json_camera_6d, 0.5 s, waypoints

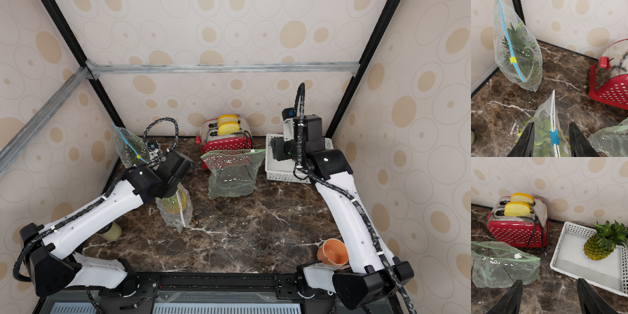R 153 -49 700, -18 -25 95, 97 -19 13, 58. L -256 39 750, -35 -23 91, 90 -34 27, 36. Camera 878, -1 -64 -77
{"right": {"position": [0.153, -0.049, 0.700], "rotation": [-0.147, -0.950, -0.274, 0.973, -0.188, 0.133], "gripper": 0.058}, "left": {"position": [-0.256, 0.039, 0.750], "rotation": [-0.242, -0.913, -0.327, 0.903, -0.336, 0.267], "gripper": 0.036}}

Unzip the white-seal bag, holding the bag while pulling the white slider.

{"right": {"position": [0.089, -0.028, 0.689], "rotation": [-0.162, -0.946, -0.282, 0.966, -0.210, 0.149], "gripper": 0.055}, "left": {"position": [-0.264, 0.014, 0.707], "rotation": [-0.160, -0.928, -0.336, 0.955, -0.232, 0.186], "gripper": 0.040}}
